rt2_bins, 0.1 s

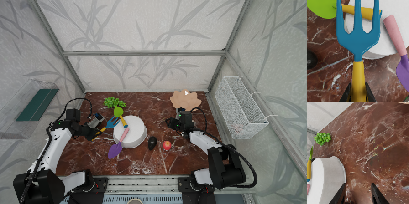R 351 -166 111, 64 50 -59, 5 -78 -62, 39. L 254 263 156, 36 -41 -84, -68 -73 7, 20. Camera -126 -63 886, 64 0 -76, 0 -100 0

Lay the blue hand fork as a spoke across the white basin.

0 131 122 127 134 134 116 153 132 118 132 128 128 119 231
